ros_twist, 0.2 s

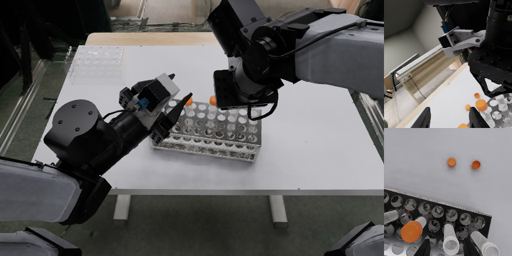R 313 -72 143, 48 4 -88, 10 -99 0, 36. L 282 40 201, 73 -68 8, -58 -67 -46, 43. Camera -56 14 549, 59 0 -81, 0 -100 0

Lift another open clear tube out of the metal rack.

right_twist: {linear: {x: -0.006, y: 0.001, z: -0.083}, angular: {x: 0.00, y: 0.00, z: 0.00}}
right_gripper: {position: 0.036}
left_twist: {linear: {x: 0.000, y: 0.000, z: 0.000}, angular: {x: 0.00, y: 0.00, z: 0.00}}
left_gripper: {position: 0.043}
